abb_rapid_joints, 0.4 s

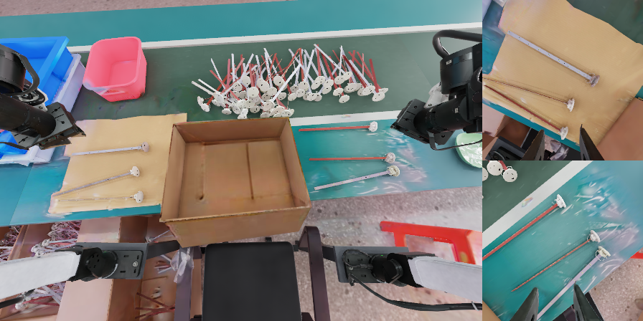R joints 3 89 84 -63 15 33, 354 -422 213, 37 -23 -90, -54 -84 -1, 32. L joints 1 88 89 -77 -9 -32, 313 434 228, 24 17 -95, 57 -82 0, 32. Camera 96 1 613, 37 1 -93, 1 -100 -1
T_ROB_R: MoveAbsJ [3.2,89.3,83.6,-63.4,15.1,33.4], vmax, fine, tool0;
T_ROB_R: g_MoveTo 31.6;
T_ROB_L: MoveAbsJ [1.1,88.1,88.8,-76.6,-8.9,-31.8], vmax, fine, tool0;
T_ROB_L: g_MoveTo 32.4;

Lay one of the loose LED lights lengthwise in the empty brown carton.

T_ROB_R: MoveAbsJ [7.0,104.8,90.1,-62.1,24.7,59.6], vmax, fine, tool0;
T_ROB_R: g_MoveTo 31.9;
T_ROB_L: MoveAbsJ [-0.8,97.5,88.7,-73.9,-12.0,-56.5], vmax, fine, tool0;
